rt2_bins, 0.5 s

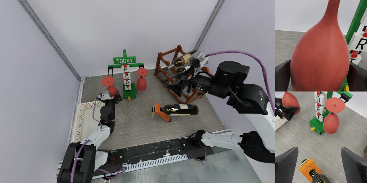R 244 -105 443, 73 62 -27, 65 -76 0, 69. L 389 223 207, 99 -6 10, -7 -99 11, 82. Camera -27 107 824, 53 -8 -84, -17 -99 -1

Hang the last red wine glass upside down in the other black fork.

0 128 128 128 128 128 128 52 133 128 129 128 128 128 65
